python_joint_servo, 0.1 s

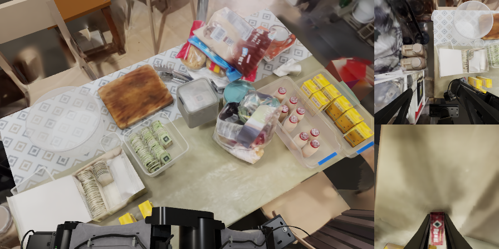R joints 61 128 99 -57 -5 -54, 196 156 17, -5 10 -99, 90 43 0, 25. L joints 13 78 100 -84 6 12, 280 291 306, 47 1 -88, 1 -100 -1, 92. Camera 76 -56 828, 38 -21 -90, -48 -88 0
right.servo_j([1.073, 2.227, 1.720, -0.988, -0.079, -0.945])
right.gripper.move(0.025)
left.servo_j([0.232, 1.354, 1.744, -1.469, 0.112, 0.203])
left.gripper.move(0.092)

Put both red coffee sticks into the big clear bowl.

right.servo_j([1.058, 2.023, 1.694, -0.985, -0.082, -0.960])
right.gripper.move(0.000)
